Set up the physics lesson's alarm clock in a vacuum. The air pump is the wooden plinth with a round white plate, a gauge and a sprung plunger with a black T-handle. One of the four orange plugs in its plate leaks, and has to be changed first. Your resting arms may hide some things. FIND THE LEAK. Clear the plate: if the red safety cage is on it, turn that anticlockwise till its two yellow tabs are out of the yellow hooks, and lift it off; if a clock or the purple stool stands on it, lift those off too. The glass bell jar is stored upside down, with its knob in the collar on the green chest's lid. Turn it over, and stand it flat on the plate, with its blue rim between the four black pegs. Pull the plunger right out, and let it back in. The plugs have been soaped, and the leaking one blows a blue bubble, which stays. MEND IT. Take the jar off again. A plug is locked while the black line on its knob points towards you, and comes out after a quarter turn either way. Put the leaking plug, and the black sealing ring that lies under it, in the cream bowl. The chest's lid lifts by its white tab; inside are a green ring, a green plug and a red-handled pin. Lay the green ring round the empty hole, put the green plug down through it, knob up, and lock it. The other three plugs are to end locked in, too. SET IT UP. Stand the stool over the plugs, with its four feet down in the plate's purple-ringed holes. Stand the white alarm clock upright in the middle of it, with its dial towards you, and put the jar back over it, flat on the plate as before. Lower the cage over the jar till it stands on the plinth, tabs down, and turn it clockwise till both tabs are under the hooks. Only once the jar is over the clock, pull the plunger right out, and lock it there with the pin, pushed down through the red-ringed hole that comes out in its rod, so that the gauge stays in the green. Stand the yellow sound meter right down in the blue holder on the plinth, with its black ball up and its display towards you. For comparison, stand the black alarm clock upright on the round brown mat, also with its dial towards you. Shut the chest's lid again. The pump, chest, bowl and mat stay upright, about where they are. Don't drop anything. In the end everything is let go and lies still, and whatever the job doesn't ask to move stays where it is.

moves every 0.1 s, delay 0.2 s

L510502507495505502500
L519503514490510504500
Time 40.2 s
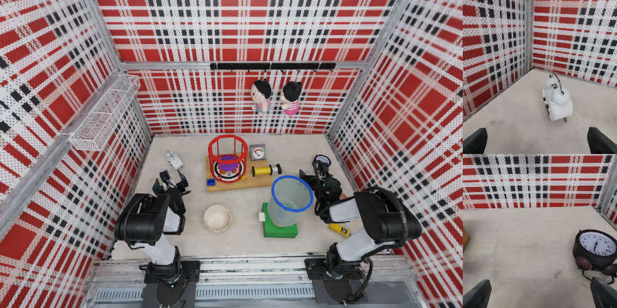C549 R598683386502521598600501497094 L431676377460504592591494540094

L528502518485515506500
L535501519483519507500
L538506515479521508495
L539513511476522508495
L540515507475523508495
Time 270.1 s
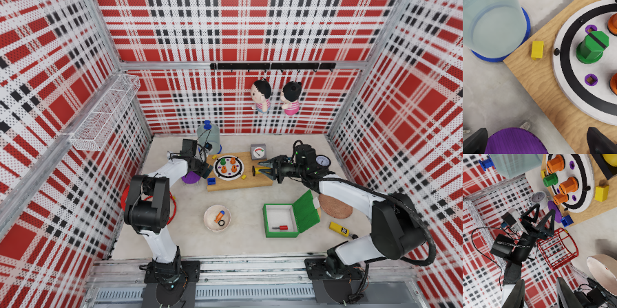C549 R532658373413534536515587454031 L469688397524578558583514447093

L470491497520472490500
L470491496520473490500
L472491496520474490500
L475491499519477491500
L477489502518480492500
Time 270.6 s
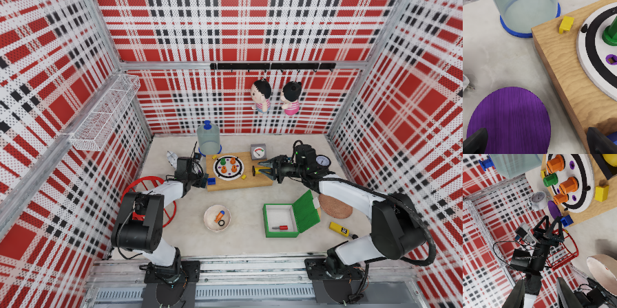C549 R532658373413534536515587454031 L461692387514568572596509473093

L481487506515484494500
L483487508513486496500
L485489509512488497500
L485493507510489498500
L486497505508490499500
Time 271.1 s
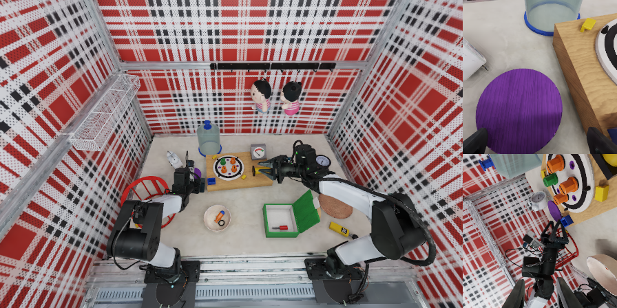C549 R532658373413534536515587454031 L457693383507558581599502490093

L486497505508491499500
L486499505507491499500
L486501504506491499500
L487500506505492500500
L488499506505493501500
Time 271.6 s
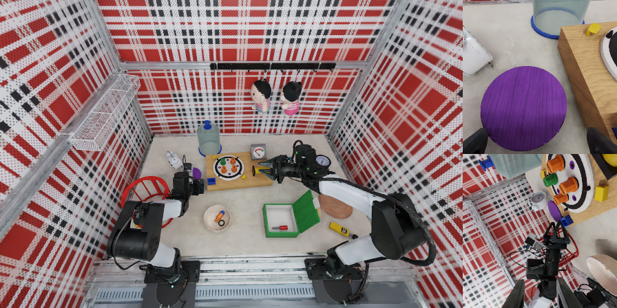C549 R532658373413534536515587454031 L456694382506554584600500493093

L489499507504493501500
L489499506503493501500
L489500506503493502500
L489500506502494502500
L491500505502495502500
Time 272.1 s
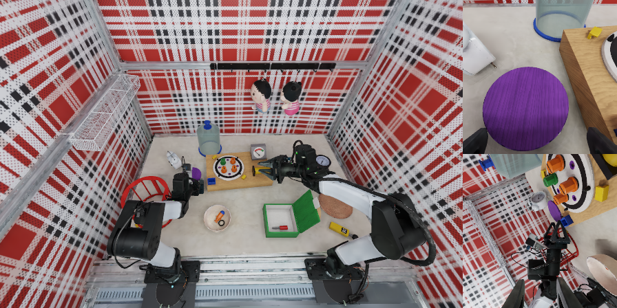C549 R532658373413534536515587454031 L455694382505552585600499495093

L494498503502497501500
L497497503
L498498502
hold
hold
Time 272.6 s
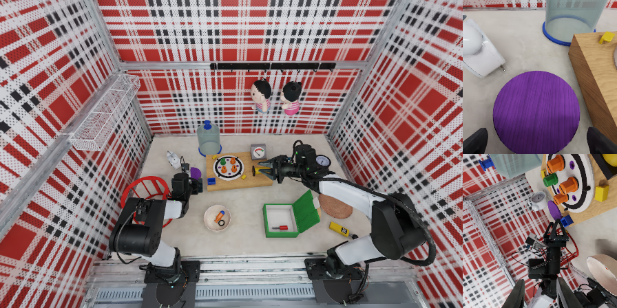C549 R532658373413534536515587454031 L453694384500550587600500500093

hold
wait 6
L501509501
L501516502
L500516502
L500512501
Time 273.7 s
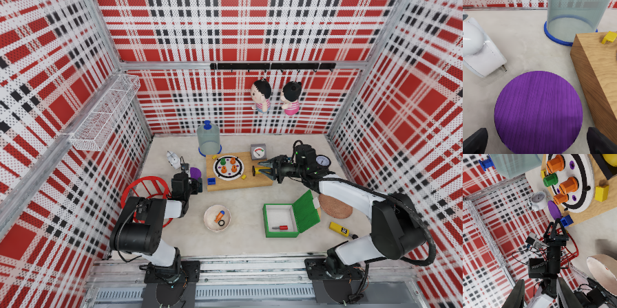C549 R532658373413534536515587454031 L453696384499551586600501500093

L500507501503500499500
L501505502503500499500
L500506501
L501505501
L501506500
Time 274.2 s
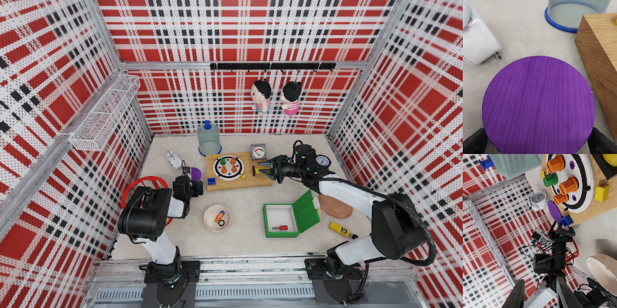C549 R532658373413534536515587454031 L452702384499552585600501501093

L501507499
L501505499
L501503500
hold
hold
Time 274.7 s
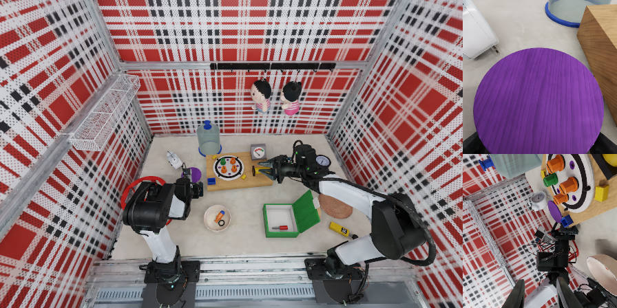C549 R532658373413534536515587454031 L452705384499552586600501501093

hold
hold
L501500498
hold
hold
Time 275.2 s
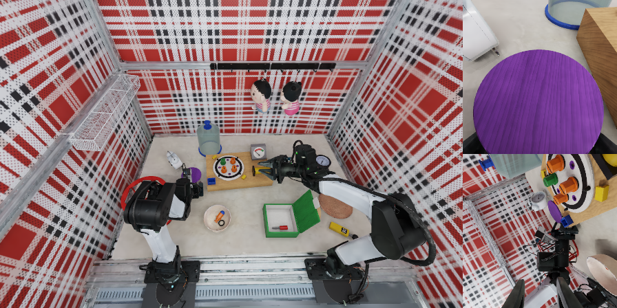C549 R532658373413534536515587454031 L452705384499551586600500501093

hold
hold
L501500500501500500471
L501500500500500500471
L500500500500500500484
L499500500500500500489
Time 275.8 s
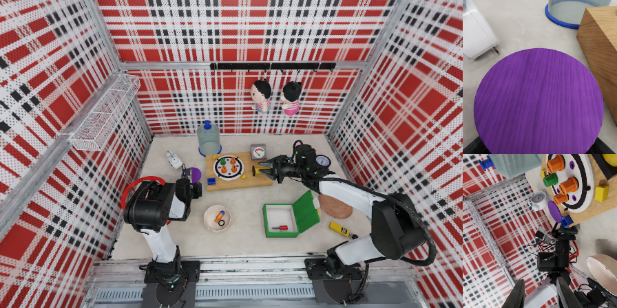C549 R532658373413534536515587454031 L452705384499550586600500501078

L500500500500500500489
L501500500500500500489
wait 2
L499496500
L499492500
L500485500
L500479500
L500480502
L500487503
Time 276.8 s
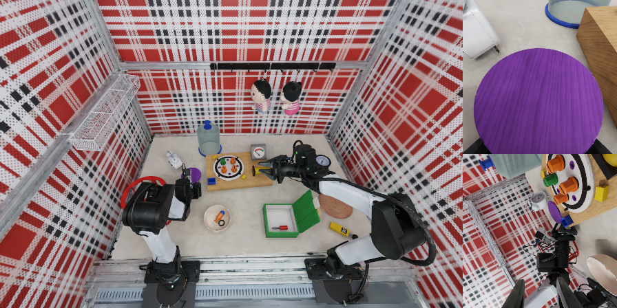C549 R532658373413534536515587454031 L452704383499551586600500501076

L500493503
L500494503
L500492505
L501491505
L501490506
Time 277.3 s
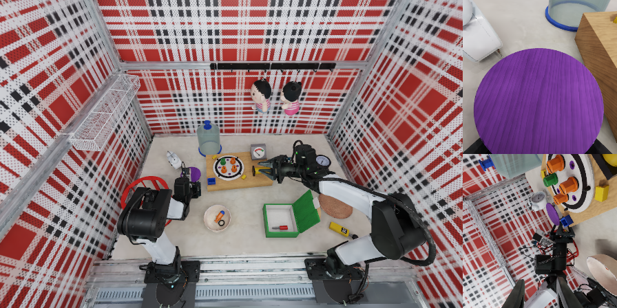C549 R532658373413534536515587454031 L452702383499552585600500501076

L500492504
L499495503
hold
hold
hold
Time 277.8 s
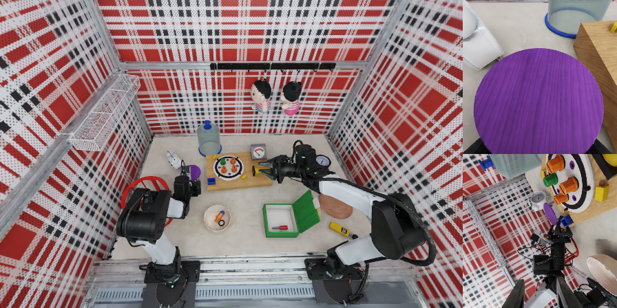C549 R532658373413534536515587454031 L452700384499551586600500501076

L505487501500502500490
L509475502501505500490
L517458501501509500490
L526451498499514501490
L535456492495519502490
L541464488492523502490
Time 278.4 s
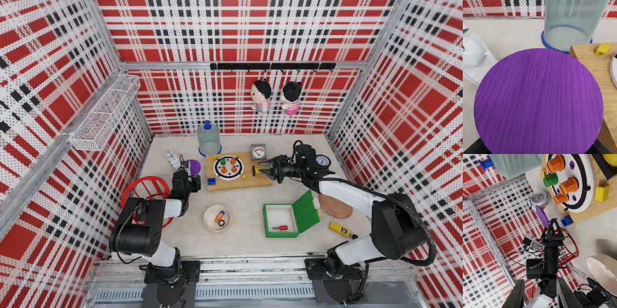C549 R532658373413534536515587454031 L454688386502546589600499498076

L545479488489525503490
L547489490488526504490
L549500496489526503490
L549506502490525503490
L539513503492520503490
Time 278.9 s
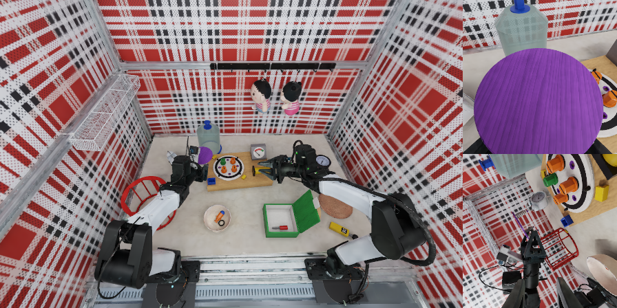C549 R532658373413534536515587454032 L470668386525546585596500472076

L537520507493519502490
L537522511496518501490
L539521516498518501490
L539524517501517500490
L536521517504514499490
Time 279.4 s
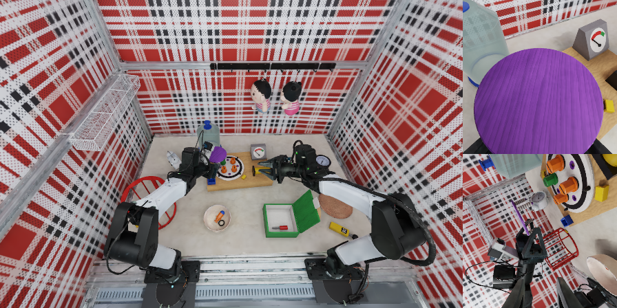C549 R532658373413534536515587454032 L484671390542554573587499451076

L531517516505512499490
L522516512505509498490
L516513510506506498490
L511513507506504498490
L509513503504504499490
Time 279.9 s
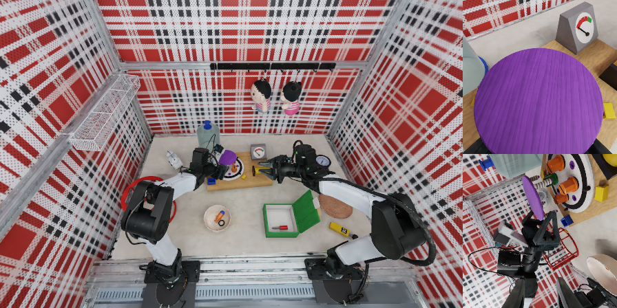C549 R532658373413534536515587454032 L493681395551554567580498440076

L507518499502504500490
L506520497500503500490
L505523497499503500490
L505524496499503501490
L505523496499503501490
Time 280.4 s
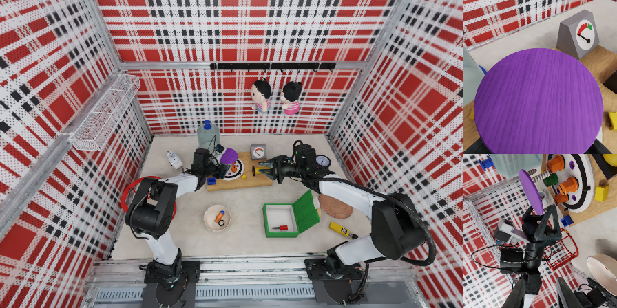C549 R532658373413534536515587454032 L495682397552550569580500440076

L505523495499503501490
L505520495499503500490
L504518495499503500490
L504515495499503501490
L504514495498503501490
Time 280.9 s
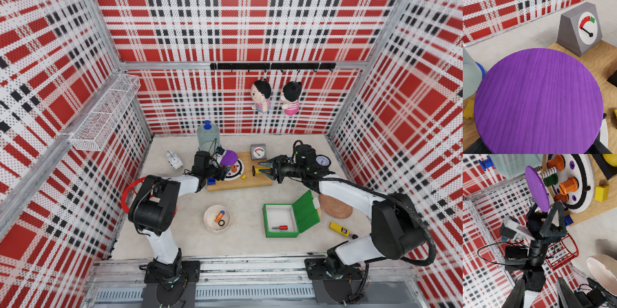C549 R532658373413534536515587454032 L495685397552549569580500440076

L504515495498503501490
L504515495498503501490
L504513495498502500490
L503509496
L502502498
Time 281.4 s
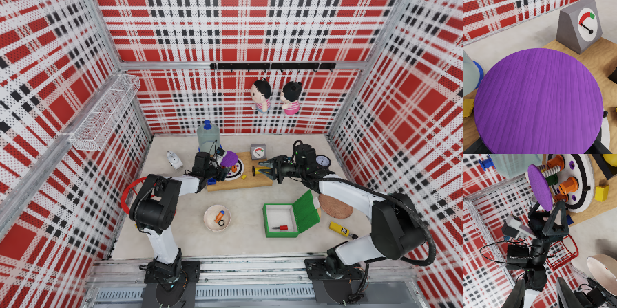C549 R532658373413534536515587454032 L495687397553550568579500439076

hold
hold
hold
hold
hold
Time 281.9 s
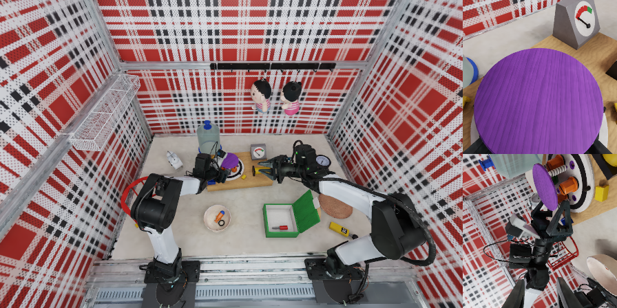C549 R532658373413534536515587454032 L496689396554550568578500438076

L500504499499500501490
L500507499
L500508499
L499509499
L499509500
L499508501
L499508501
L499507501
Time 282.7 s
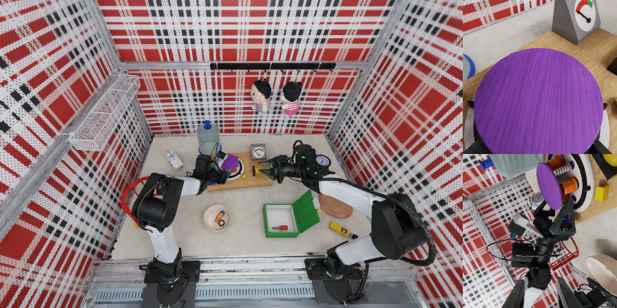C549 R532658373413534536515587454032 L496691396554551567578499438076

L499506501
L499505501
L499505500
L499505500
L499505500
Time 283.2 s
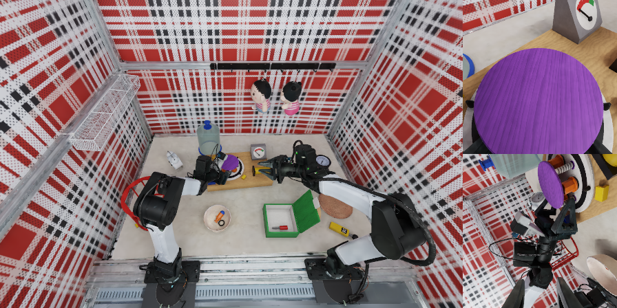C549 R532658373413534536515587454032 L496692396554550567578500438076

L499505500
L499505500
L499505499
L500504499
L500504499
L499504499
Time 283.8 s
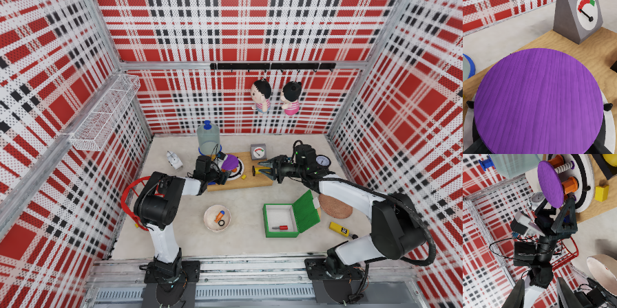C549 R532658373413534536515587454032 L496692396554550568578500438076

L499504499
L500504499
L500504499
L500504499499500501519
L500504499499500501519
L499502499499500501514
L498498499
L498498499
L498498499
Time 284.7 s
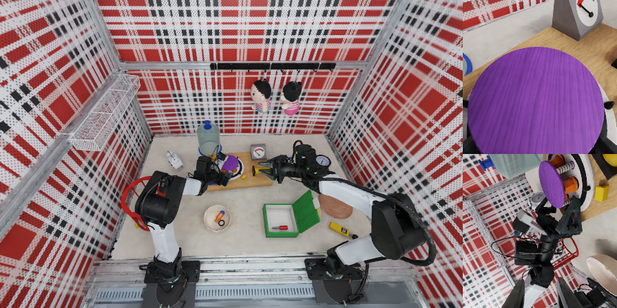C549 R532658373413534536515587454032 L496694396554551567578500437093

L493490495
L489483491
L480472489500496500500
L474461490502493499500
L470460500504488498500
L468465507505483498500
L467477512504480499500
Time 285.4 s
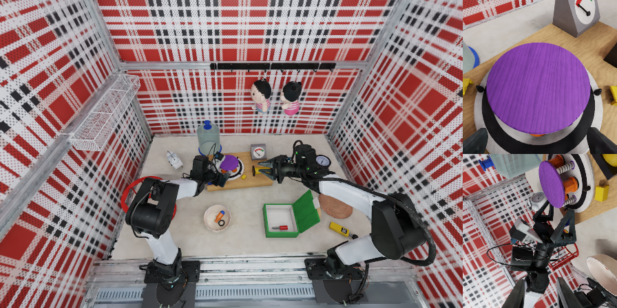C549 R532658373413534536515587454032 L492688392551554567579500439093

L466483515503477498500
L463483518505475498495
L460480520507472497495
L458479521509471496494
L457478522511470495500
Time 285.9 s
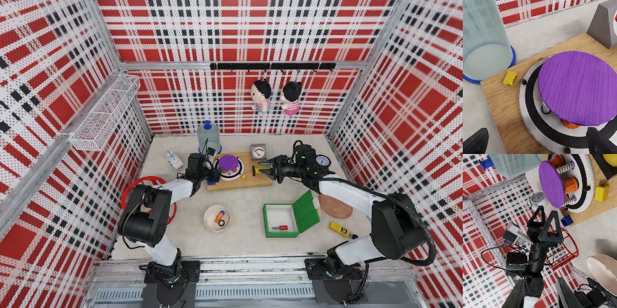C549 R532658373413534536515587454032 L480684395532554577592501460089

L457479521512470495500
L457481521513470495500
L458487519513470494500
L457492517513470494500
L457496513514470494494
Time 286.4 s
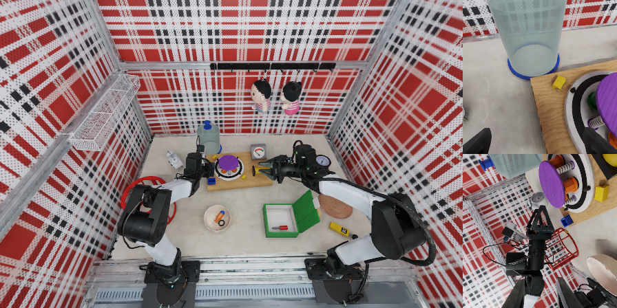C549 R532658373413534536515587454032 L469682400509550586599502488087

L457495512515470494494
L457495510516470494495
L457494508517470494500
L456496505518470494500
L456498503519470494500
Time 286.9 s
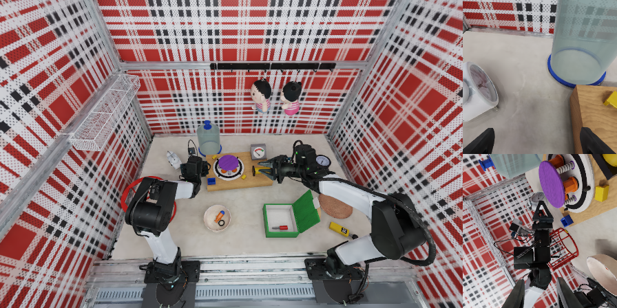C549 R532658373413534536515587454032 L456688403482544588598500520080

L458498502519472494500
L461497502519475494500
L466493502518479495500
L474490502516484496500
L478489504514487496500
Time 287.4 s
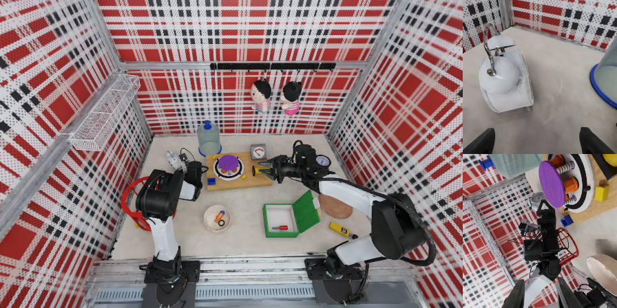C549 R532658373413534536515587454032 L442695403456535583587493549080

L481490505512490497500
L482492506510491497500
L484491508510492497500
L485490510510493497500
L486488511510493498500
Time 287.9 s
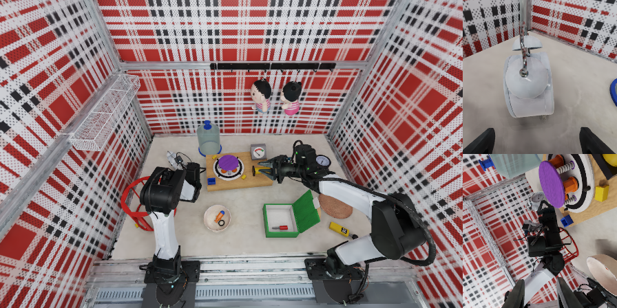C549 R532658373413534536515587454032 L438696403450531580582489556080

L485489510510493498500
L488488508510494498500
L490488507509495498500
L492487506509496498500
L493486506508496498500
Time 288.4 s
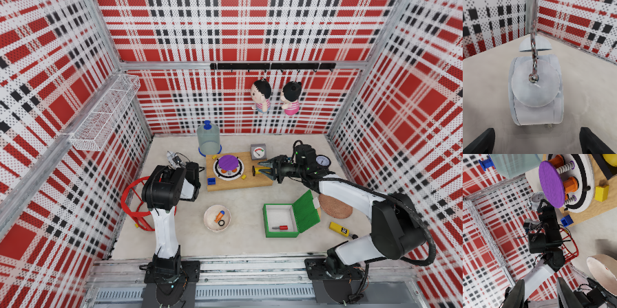C549 R532658373413534536515587454032 L435698404447530579580488559080

L493486506508496498500
L493487506508496498500
L494489505507497499500
L496493502505498499500
L498497501
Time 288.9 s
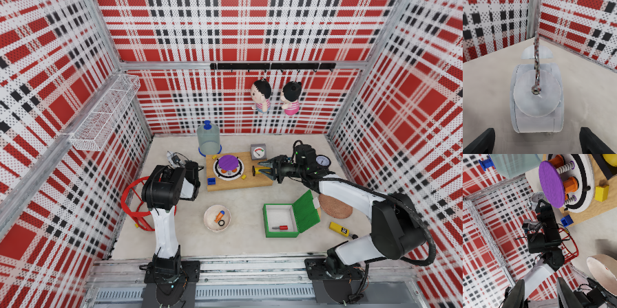C549 R532658373413534536515587454032 L434695405445527579579484560080

hold
hold
hold
hold
L496504506
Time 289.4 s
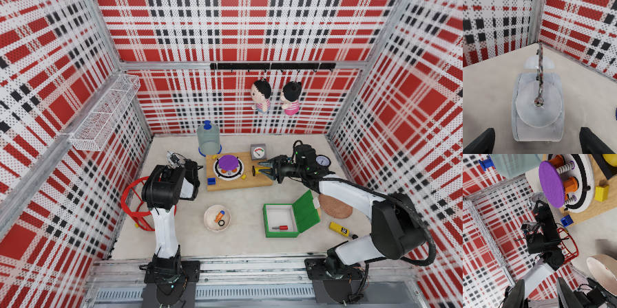C549 R532658373413534536515587454032 L433694406444525579578481560080

L492505511
L493505511
L495504511499501500500
L498503511
L499503511498503500500
L499505509497503501500
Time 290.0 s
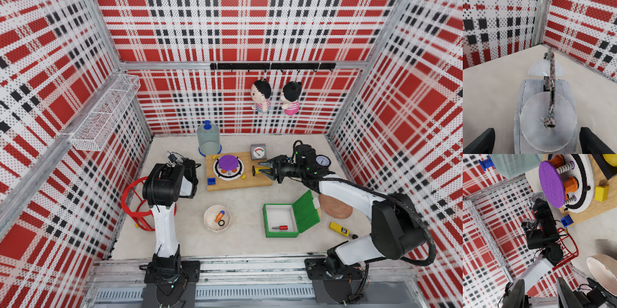C549 R532658373413534536515587454032 L429695409442524578576481563080

L500507508497504501500
L500508508496504501500
L500508507496504501500
L501505507497504501500
L502505506497504501500
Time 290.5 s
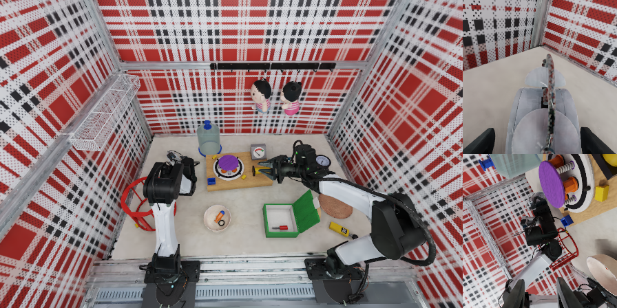C549 R532658373413534536515587454032 L427696412442524578575480563080

L503505504497504501500
L504505503497503500500
L504504502497503500500
L504504502497503500500
L504505501497503500500
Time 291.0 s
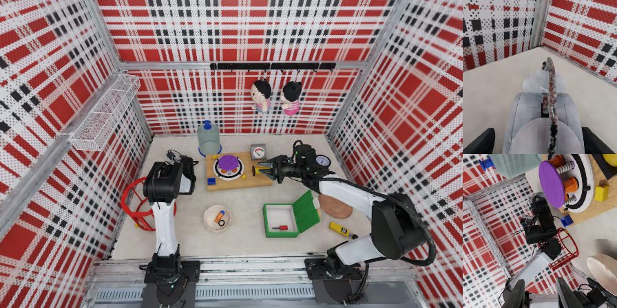C549 R532658373413534536515587454032 L426696413442524578576480562080

L504504501497503501500
L502503501
L502502500
L501501500
hold
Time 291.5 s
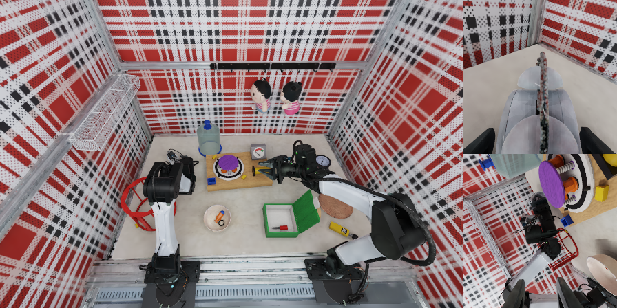C549 R532658373413534536515587454032 L427697414444525579577482561080

hold
hold
L500500500501499500460
L500500500501499499460
L500500500501500499477
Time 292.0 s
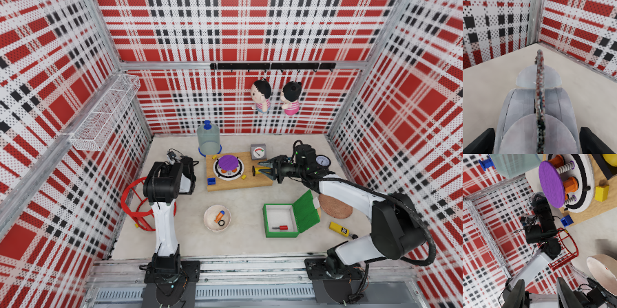C549 R532658373413534536515587454032 L427697414444526579578483560070

L500499500501500499489
L500499500501500500489
L500499500501500500489
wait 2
L500494500
L500488500
L500479499
L500470499
L500471499
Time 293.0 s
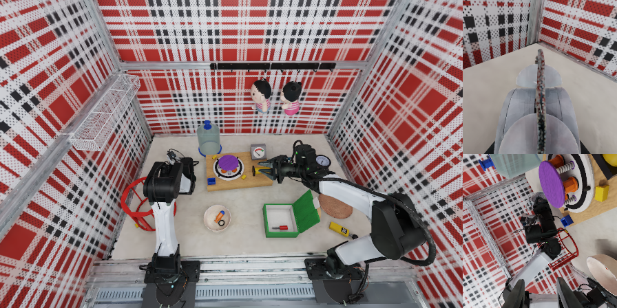C549 R532658373413534536515587454032 L427697414444526579578483560049

L500472501
L500475502504500499490
L500477502504500499490
L500475503506500499490
L500473504507499500490
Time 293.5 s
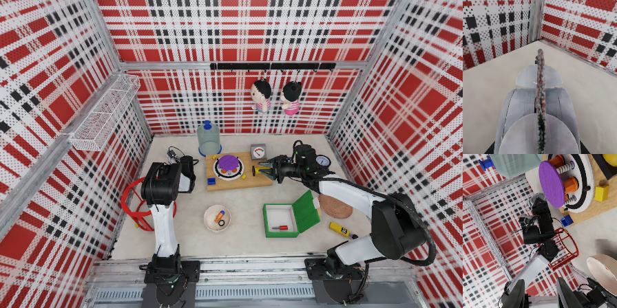C549 R532658373413534536515587454032 L427697413444530577578486561049

L500475504507499500490
L500482503505499500490
L499490503503499500490
L499494502
L499497501
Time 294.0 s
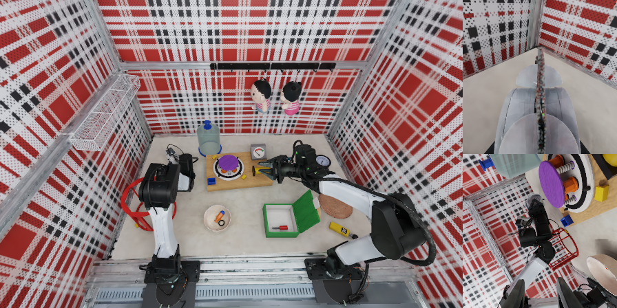C549 R532658373413534536515587454032 L427691413444527579578484561049

hold
hold
L505490503497504502490
L510480507493509503490
L517476509488515505490
L523478510485520506490
